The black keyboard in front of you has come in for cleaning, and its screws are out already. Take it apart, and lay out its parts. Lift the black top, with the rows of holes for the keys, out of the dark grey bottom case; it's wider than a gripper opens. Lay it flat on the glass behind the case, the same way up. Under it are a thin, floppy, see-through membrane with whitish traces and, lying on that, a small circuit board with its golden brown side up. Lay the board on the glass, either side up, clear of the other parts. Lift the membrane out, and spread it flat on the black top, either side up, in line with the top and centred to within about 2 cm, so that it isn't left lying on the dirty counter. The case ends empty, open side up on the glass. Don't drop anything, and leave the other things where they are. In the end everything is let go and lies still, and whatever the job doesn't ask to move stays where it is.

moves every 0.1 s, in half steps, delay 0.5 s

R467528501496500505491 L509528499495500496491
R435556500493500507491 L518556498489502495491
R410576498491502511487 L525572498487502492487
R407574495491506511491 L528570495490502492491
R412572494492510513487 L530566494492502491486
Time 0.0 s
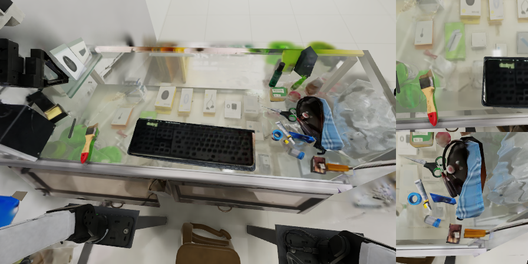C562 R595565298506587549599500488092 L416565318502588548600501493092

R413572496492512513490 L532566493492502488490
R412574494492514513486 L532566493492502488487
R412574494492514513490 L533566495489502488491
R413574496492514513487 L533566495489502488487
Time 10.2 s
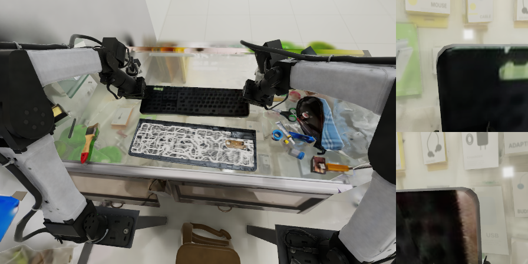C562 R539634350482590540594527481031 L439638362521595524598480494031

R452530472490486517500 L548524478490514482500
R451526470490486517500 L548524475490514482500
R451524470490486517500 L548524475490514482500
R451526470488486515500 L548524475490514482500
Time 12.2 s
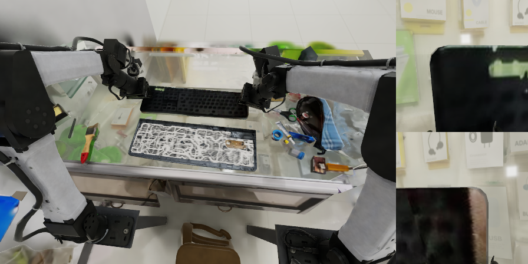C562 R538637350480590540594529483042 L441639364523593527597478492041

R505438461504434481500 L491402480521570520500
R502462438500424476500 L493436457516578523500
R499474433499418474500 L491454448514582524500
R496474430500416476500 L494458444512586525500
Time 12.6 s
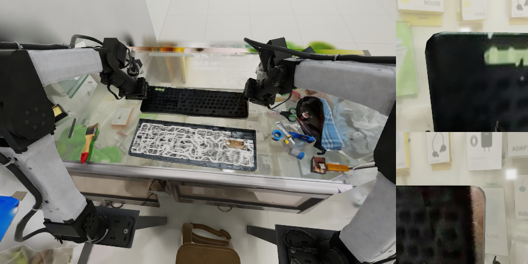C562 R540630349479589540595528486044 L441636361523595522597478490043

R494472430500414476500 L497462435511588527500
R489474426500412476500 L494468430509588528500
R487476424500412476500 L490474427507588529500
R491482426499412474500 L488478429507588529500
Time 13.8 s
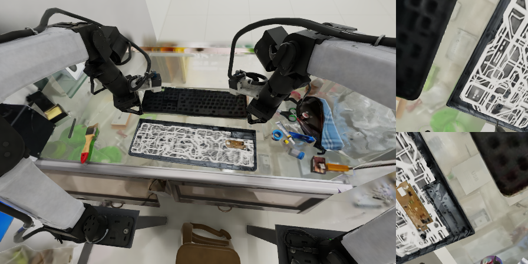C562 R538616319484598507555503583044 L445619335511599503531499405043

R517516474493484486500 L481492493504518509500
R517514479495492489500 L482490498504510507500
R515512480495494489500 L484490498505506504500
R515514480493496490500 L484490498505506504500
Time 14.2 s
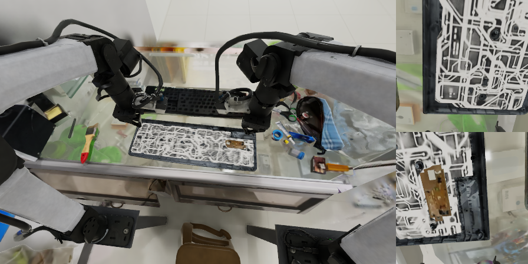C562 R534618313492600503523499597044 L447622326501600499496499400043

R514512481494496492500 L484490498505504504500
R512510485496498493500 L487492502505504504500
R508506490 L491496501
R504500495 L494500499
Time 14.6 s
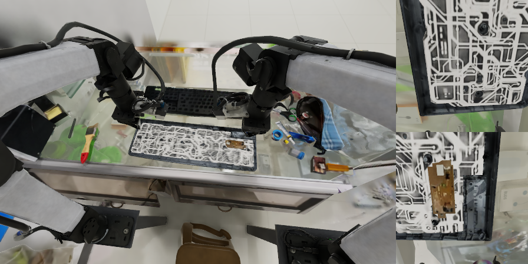C562 R535619312494600502518499598044 L446623325499600499491499400043

hold
hold
hold
hold
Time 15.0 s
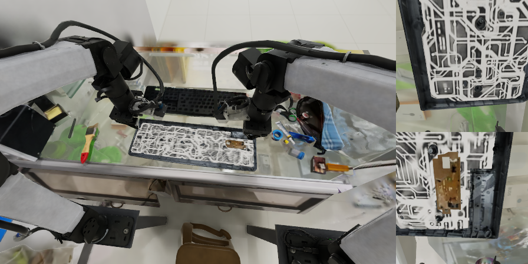C562 R536620310497600500517500599044 L445621325498600501488501401043

hold
R482524495 L501506516508498497487
R466548492 L504514531517496496487
R466552492 L502514525513496498494
R469556494 L501512516510496501490
R476564497494506499500 L501510516510496501490
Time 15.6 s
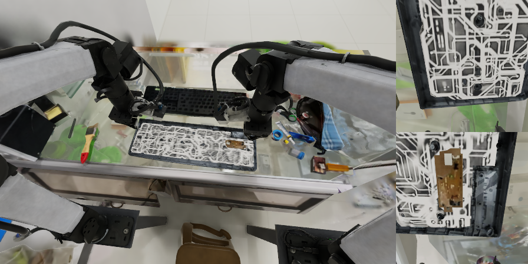C562 R536620310498600500516501599044 L445621325498600502487501401043

R479568495493506497500 L501510516509496499495
R486562493492506496500 L501508509506496498500
R489554495493506497500 L501506504
R494550499494504499500 L500506500
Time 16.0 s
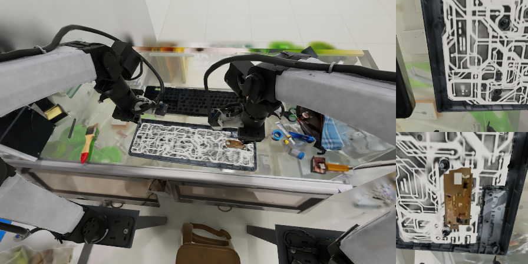C562 R532624308497600501513499599044 L446623330500600510488510401028

R499548498493504497500 L500504500
R501548497493504497500 L500504500
R499546498493504497500 L501504502
R499546498493504497500 L501504502
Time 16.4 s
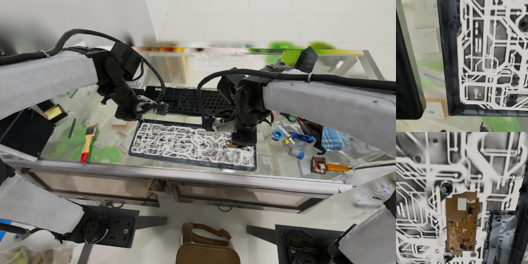C562 R528631308497600502514499599044 L446625332500599515488515402021

R499546498493504497500 L500504500502496499500
R501540497493504497500 L500506500
R499534496493504497500
R499528498496504498500
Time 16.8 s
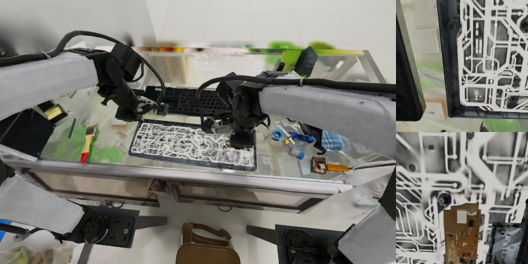C562 R528634308497600501514499599044 L446625333501599516488516402021

R499528498496504498500
R499526498496504498500
R500526500496504498500
R501522497496504498500
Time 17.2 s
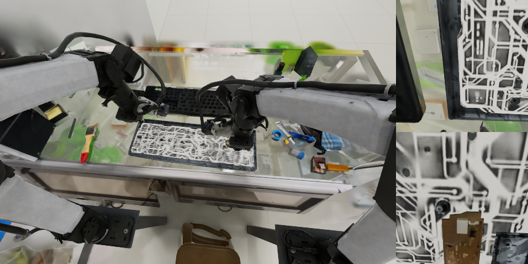C562 R528636308498600501514500599044 L446626332501599516488516402021

R501514497
R500506500
R500506500
R500506500
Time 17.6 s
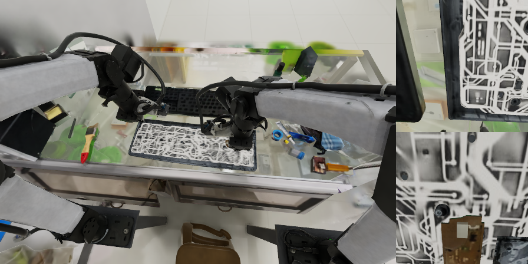C562 R528638308498600501515500599044 L446626333501599516489516402021

R500504500
R500504500
R500504500
R500504500
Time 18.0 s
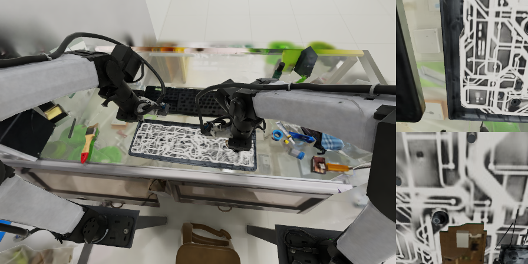C562 R528639307498600500516500599044 L446626333501599516490516402021

R500498500498498501493
R500494500500498500493
R499494498498500501477
R499494498498500501480
R496494498499498503490
R496494498499498503491
R498494497497500502491
R498494497497500502491
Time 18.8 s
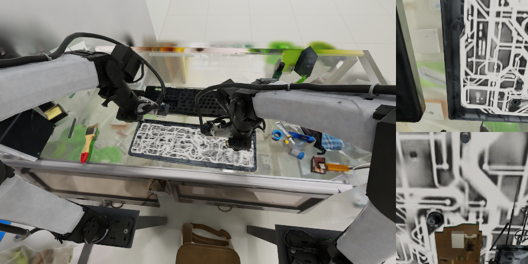C562 R528639308499600501516500599033 L446626333501599516490516402021

R493468504504498507490
R490442509512498511490
R508424497504500507490
R527408487498500501490
R517420500
R500438522511500509490
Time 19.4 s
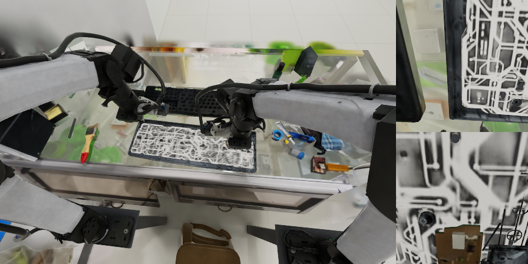C562 R528639308499600501516499599027 L446626333501599516490516402021

R498452526514500510490
R500458522511500509490
R499458520513500508490
R499458520513500508490
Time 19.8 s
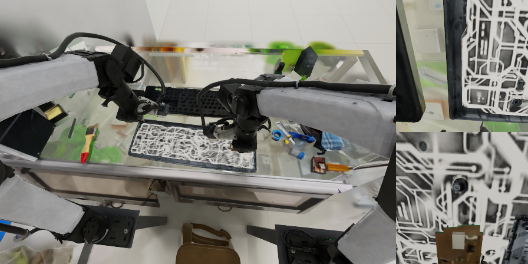C562 R531634303502600494516505599027 L446626333501599516490516402021

R498462518512500507490
R499476513507500503490
R501492504
hold
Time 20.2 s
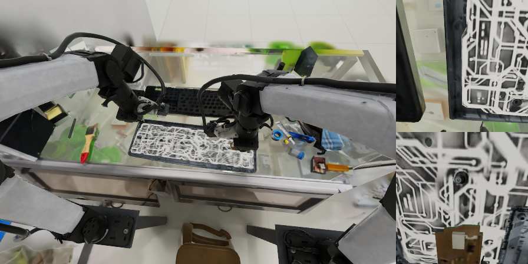C562 R531632303501600495515505599027 L446626333501599516490516402021

hold
hold
hold
R528500488
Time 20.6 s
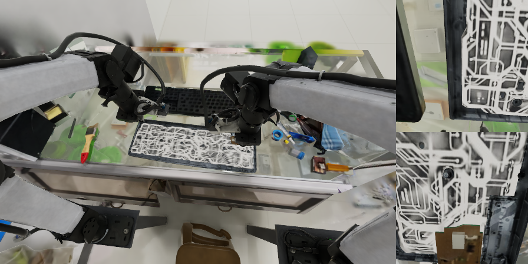C562 R531627306498600500515500599027 L446626333501599516490516402021

R555498475
R576498463
R580510458
R577526457
R575538454
R569546456496496498490
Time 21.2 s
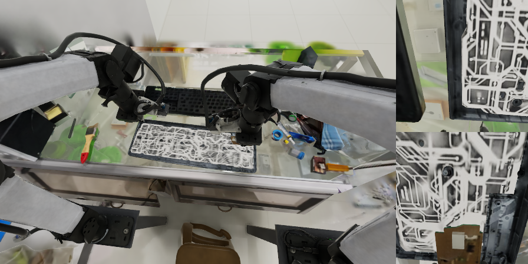C562 R534626304498600500516501599027 L446626333501599516490516402021

R559546463496496498490
R547544466496494498490
R533536470496494498490
R522536475496496498490
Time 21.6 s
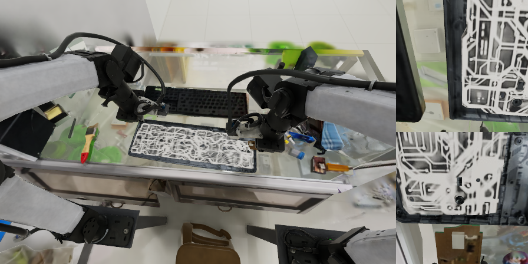C562 R545627300497600501518500598027 L446626333501599516490516402021

R517536482
R515538480
R514536478494498499490
R513536479493498497490
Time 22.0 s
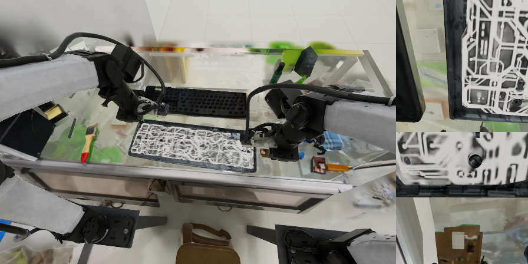C562 R555633295498600500517500599027 L446626333501599516490516402021

R513534479493498497490
R512536478493500497490
R513538477492500498490
R512534478492500498490
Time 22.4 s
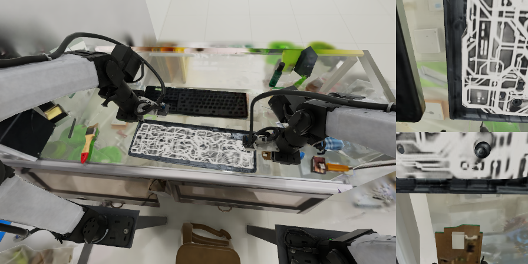C562 R556636295497600502516499599027 L446626333501599516490516402021

R510530479491500497490
R506528477491500497490
R506526477491500497490
R506526477491500497490
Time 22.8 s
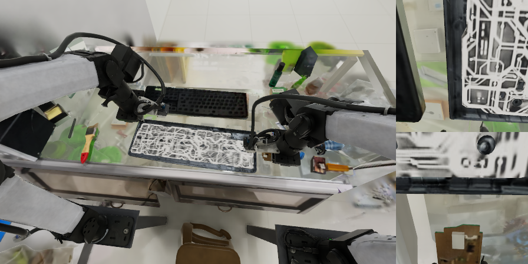C562 R557638295497600503516498599027 L446626333501599516490516402021

R506526477491500497490
R505522482492500498490
R502512492
R501506497
hold
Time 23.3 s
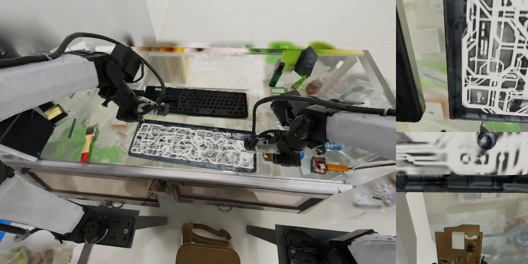C562 R558638295497600503516498599027 L446626333501599516490516402021

hold
hold
hold
hold
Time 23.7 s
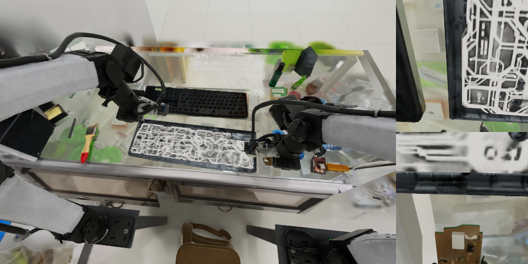C562 R558641292498600499516501599027 L446626333501599516490516402021

R499500498500500500518
R499500498500500500518
R500500500500500500512
hold
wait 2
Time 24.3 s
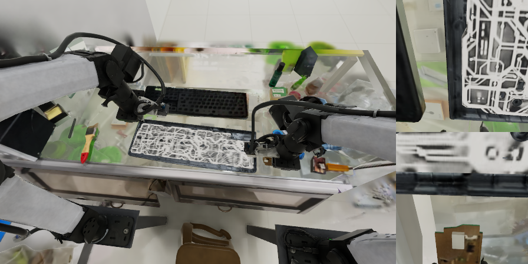C562 R558641292498600499516501599029 L446626333501599516490516402021

R495474511509500503500
R489450519518500505500
R467420530511500502500
R444398538502500499500
R424412559509500499488
R418444568516502499488
R424466556517504496494
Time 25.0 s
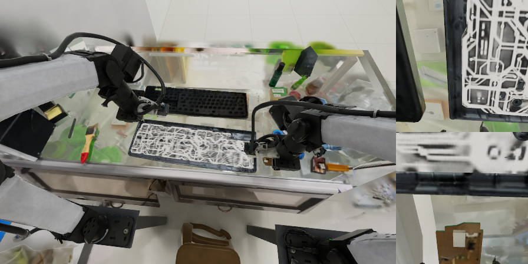C562 R558641292498600500516501599043 L446626333501599516490516402021

R452478537511506495500
R453476541514506495490
R446474549516506494490
R433472555518504495495
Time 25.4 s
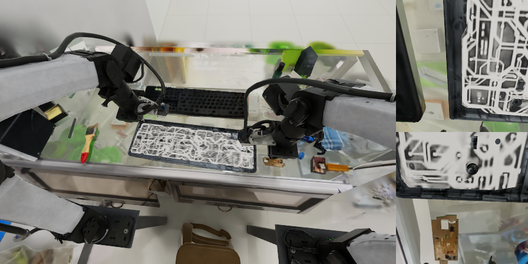C562 R550628298497600502514499599035 L446626333501599516490516402021

R449476542516504494500
R459482535511504495500
R463488535509504496500
R462492533509504496500
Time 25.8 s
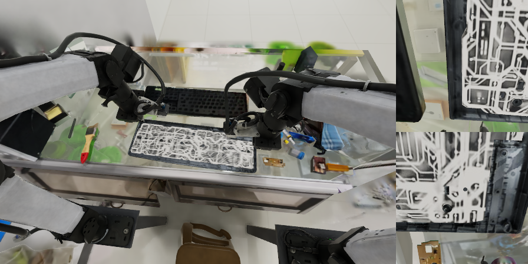C562 R540626306498600507514493599023 L446626333501599516490516402021

R466492528508504497500
R471490525508502497500
R474488522508502497500
R475488520508502497500
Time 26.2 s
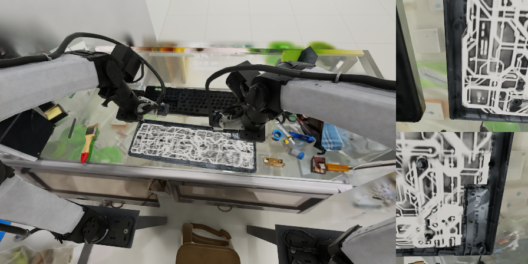C562 R533625311498599511515489598023 L446626333501599516490516402021

R476488518505502497500
R476488518505502497500
R476488518506502498500
R481488515508500497500
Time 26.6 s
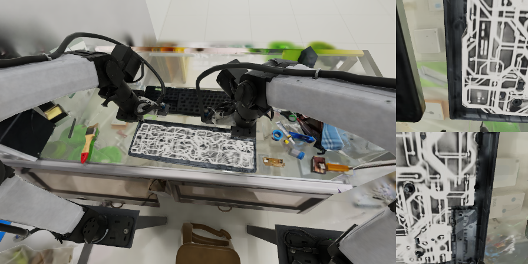C562 R528626314498599512515488598023 L446626333501599516490516402021

R486486512508500497500
R490486509506500498500
R491486508505500497500
R491486508505500497500
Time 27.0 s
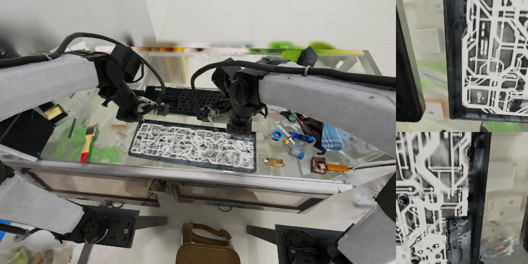C562 R526627316499599512516488598023 L446626333501599516490516402021

R490486509506500498500
R492490506
R497494502
R499496503
R499496503
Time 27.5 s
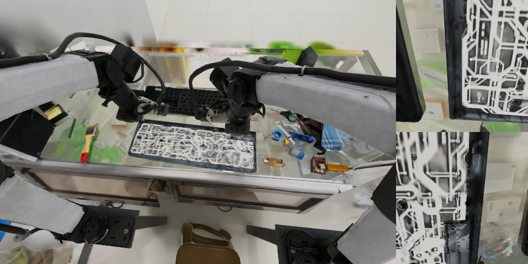C562 R525626316499599512516488598023 L446626333501599516490516402021

hold
hold
hold
hold
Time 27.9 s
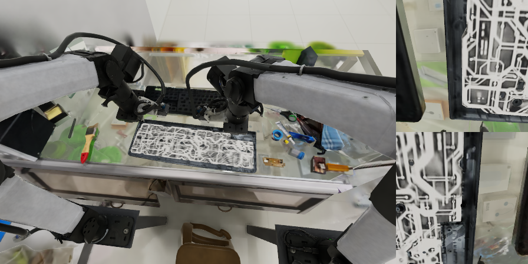C562 R524625317500599514515486598023 L446626333501599516490516402021

R496518498 L503518498
R494536494 L508536497
R494552492499502498500 L509546492
R500558483495502496500 L508548490
R505556482494502494500 L509546489494500502500
R506540484495502496500 L508538490492500503500
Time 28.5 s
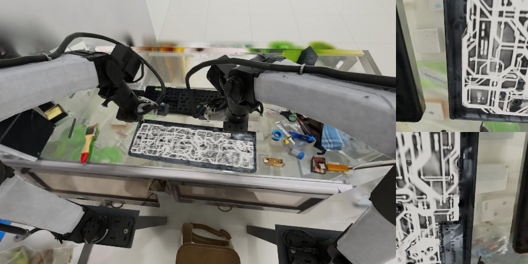C562 R524625318500599515516485598023 L446626333501599517490517402021

R507534486 L507538488492500503500
R507532486 L508538490492498503500
R505536487 L508540490492498503500
R507536486 L508542490492498503500
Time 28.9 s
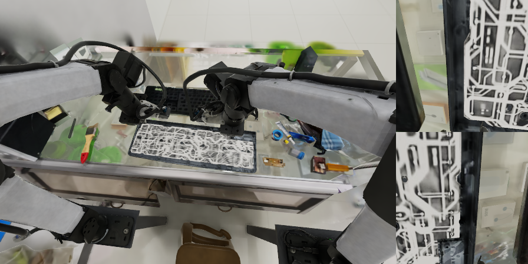C562 R522630318499599516516484597023 L447630333502598520489520403021

R506538484495502496500 L507540488492498503500
R507536486 L507540488492500503500
R507530486 L505534489492500503500
R510524486 L505528489492498503500
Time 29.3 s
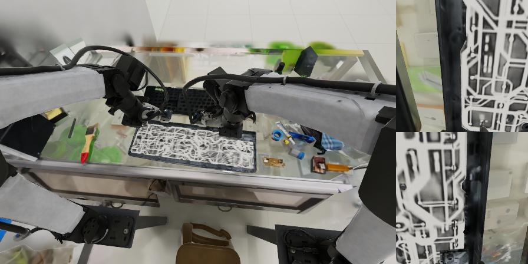C562 R522633318499599516517484597023 L447633333501598520489520403021

R508520487 L503524491494498502500
R508518487 L504522492494498502500
R508518487 L503522491494498502500
R508514490 L504520492494498502500
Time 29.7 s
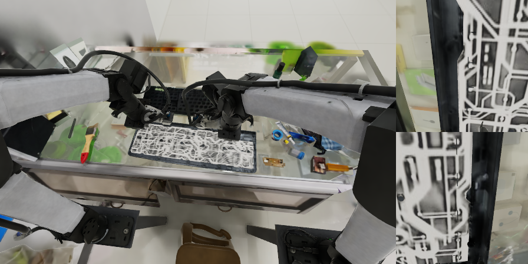C562 R521636317499599516517485597023 L448636333501598520489520403021

R504508495 L503518493494500502500
R501504497 L502512496
L501504497
hold
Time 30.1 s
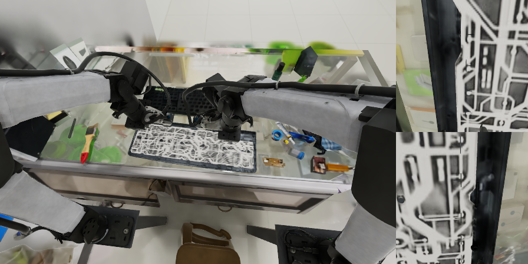C562 R521637317500599515517485597023 L448637333501598519489519402021

hold
R501504502
R502506503
R501504502500500500478 L500502500500500500479
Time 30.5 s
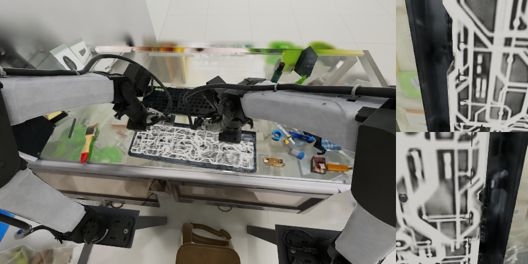C562 R522638316501599514517486597023 L448639332500599517489517402021

R501502502500500500478 L500502500500500500479
R502504499498498501493 L499502498497500499492
R502504499498498501492 L499502498499500498492
R503502498498498501492 L500500500499500498492
R499482503502500503492 L502484503503500498492
R497462507506500506492 L503466508509500496492
R501436512507500507492 L505440514509500496492
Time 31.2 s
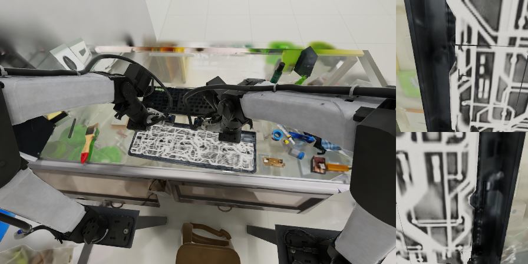C562 R522639316501599515517485597009 L448639332500599517489517402009

R502410518507500507492 L503414519511500495492
R497412521510498508492 L505416528516500494492
R493424529514498510492 L505428535521500495492
R496442527514500510492 L505448528517500496492
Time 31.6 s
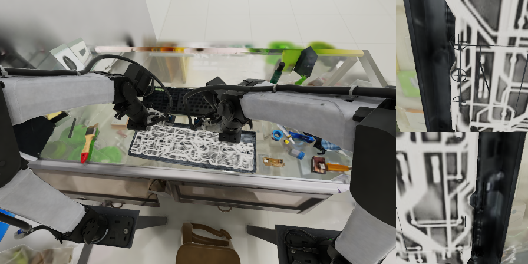C562 R522639316501599516517484597009 L448639332500599517489517402009

R496448522513500508492 L504456524515500497492
R496450522513500508492 L503456527515500497492
R496450522513500508492 L502456525515500497492
R495454521510500508492 L503460522512500497492
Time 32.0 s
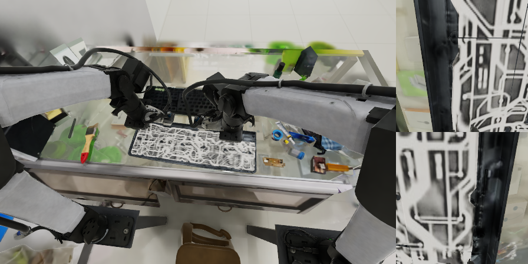C562 R522634315501599514517486598009 L449634331500599515489515402009

R496470515508500504492 L502474513508500497492
R497488507 L502490506
hold
hold
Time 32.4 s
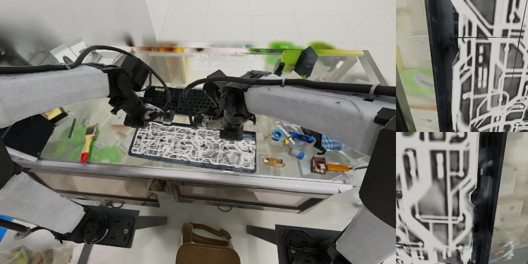C562 R522631317500599516517484597009 L449631333501598518489518402009

hold
hold
hold
hold
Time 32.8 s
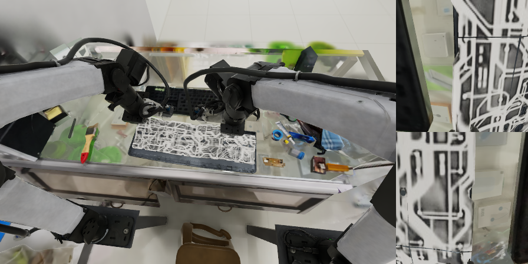C562 R522627319498598519517481597009 L449628334501598522489522403009

hold
hold
hold
hold
